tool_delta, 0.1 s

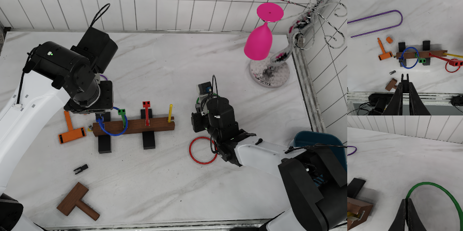R 131 781 402, -27 57 77, 95 1 33, 6. L -152 618 312, -1 98 22, 100 0 7, 12. Camera 849, 6 90 42, 100 -6 0

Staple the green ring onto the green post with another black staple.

R523484433516508491494 L500500500500500500488
